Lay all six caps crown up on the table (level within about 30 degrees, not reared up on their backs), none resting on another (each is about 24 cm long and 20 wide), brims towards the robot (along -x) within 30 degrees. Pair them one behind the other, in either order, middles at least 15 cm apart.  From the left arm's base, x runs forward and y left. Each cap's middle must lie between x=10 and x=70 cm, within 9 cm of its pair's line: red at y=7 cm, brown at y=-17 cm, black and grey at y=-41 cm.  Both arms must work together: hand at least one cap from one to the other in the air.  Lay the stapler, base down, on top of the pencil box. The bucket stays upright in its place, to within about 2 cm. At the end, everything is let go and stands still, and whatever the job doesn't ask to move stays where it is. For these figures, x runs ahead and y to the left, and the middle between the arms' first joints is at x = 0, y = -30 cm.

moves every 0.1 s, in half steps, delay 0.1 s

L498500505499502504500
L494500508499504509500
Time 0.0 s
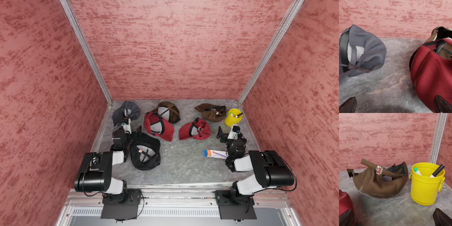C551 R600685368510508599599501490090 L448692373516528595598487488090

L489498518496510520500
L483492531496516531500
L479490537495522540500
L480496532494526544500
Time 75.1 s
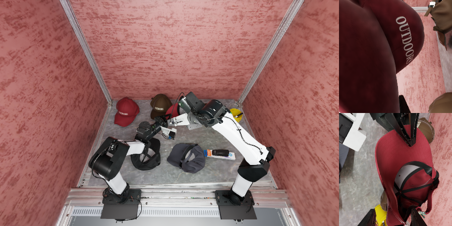C551 R529641353488581557476441577038 L508662373573489568509599507008

R502600499450526509500 L428504489467492473494
R498610505446528510500 L423510486462494469494
R496610501447528512500 L424518482457494466494
R493606498448526514500 L426520481456494464494
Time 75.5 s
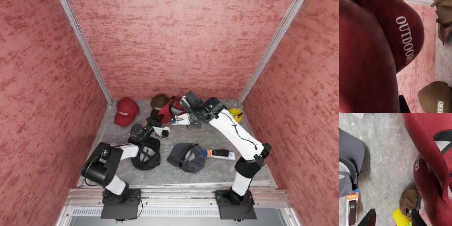C551 R531651354489590542490457590038 L496662372566490574522597494008

R492600496448528516500 L431522477456494464494
R491596499450528520500 L435526476456496464494
R489592498450528521500 L436530475455496463494
R487588498450528521500 L438534475455496463494
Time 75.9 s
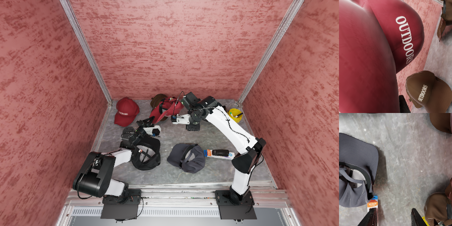C551 R533664354486596523508478597038 L482664370558493581541589479008

R484584497451528523500 L442536473457496460494
R482582496449526524500 L445538475457494460494
R485580493449526524500 L447538474457494460494
R483576493449526524500 L447538474458494459494
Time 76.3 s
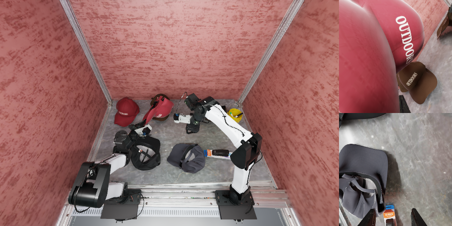C551 R534674355477597505524501597038 L471667366551497586559574467008

R485572493449526524500 L448538473458494459494
R484570491447526525500 L453542474458494457494
R486566490448524527500 L457542473458494457494
R488566489448524527500 L457544475460494457494
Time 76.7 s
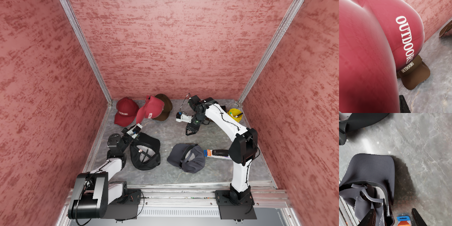C551 R534683356466593490537523590038 L460670363544502590575554462008

R490562489448526527500 L459544474460494457494
R490558489445526525500 L462544475460494457494
R490554491445526525500 L464542474461494454494
R492552490445526525500 L466540474463492454494
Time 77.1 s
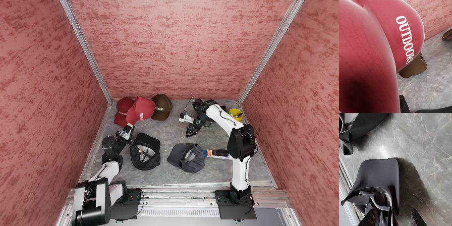C551 R535690356453585476545546576038 L451674360536508593588530463008

R494550487445528525500 L468542475463492454494
R494548487446528527500 L470538474463492454494
R492544490448528527500 L471536476465492453494
R493542492450528526500 L471532476467492452494
